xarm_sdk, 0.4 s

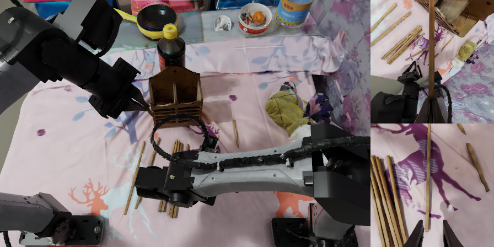R 117 -37 61, 38 -19 -90, -36 -93 5, 27. L 204 90 277, 9 -51 -86, 68 -59 42, 6. Camera -89 -3 733, 48 1 -87, 1 -100 -1
right.set_servo_cartesian([116.5, -36.8, 61.0, 176.9, -25.0, -19.7])
right.set_gripper_position(244)
left.set_servo_cartesian([204.5, 89.9, 277.5, 153.6, 17.3, 40.7])
left.set_gripper_position(54)

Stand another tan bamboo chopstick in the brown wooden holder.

right.set_servo_cartesian([116.1, -27.9, 46.8, 178.7, -25.0, -22.5])
right.set_gripper_position(242)
left.set_servo_cartesian([282.4, 72.4, 333.3, 150.9, 48.6, 51.9])
left.set_gripper_position(0)
